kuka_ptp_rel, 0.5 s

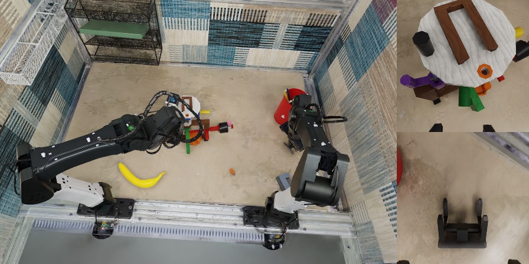R joints -11 84 56 -44 16 43, 295 -408 98, 22 -33 -92, -83 -55 0, 73. L joints -61 73 69 -48 -27 -33, 232 59 247, 66 -25 -70, -32 -95 4, 31. Camera -184 -28 946, 49 1 -87, 6 -100 2

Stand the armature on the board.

R: PTP_REL {A1 -1.15, A2 3.99, A3 -2.67, A4 6.78, A5 -0.34, A6 -1.08}
R: GRIP(74.3)
L: GRIP(31.3)
